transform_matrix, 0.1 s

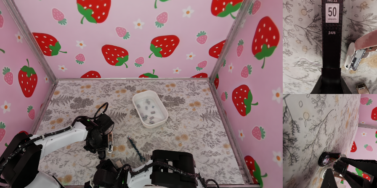R 142 134 46, 65 55 -52, 39 35 85, 0. L 209 151 53, 4 2 -100, 15 -99 -1, 26. Camera -121 -59 885, 64 0 -77, -1 -100 0
right matrix: -0.649 0.388 0.655 0.142 0.761 0.348 0.547 0.134 -0.015 0.853 -0.521 0.046; gripper: 0.000
left matrix: 0.987 0.152 0.045 0.209 0.152 -0.988 0.015 0.151 0.047 -0.008 -0.999 0.053; gripper: 0.026

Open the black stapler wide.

left matrix: 0.998 0.035 0.054 0.209 0.035 -0.999 0.003 0.156 0.054 -0.001 -0.999 0.063; gripper: 0.007
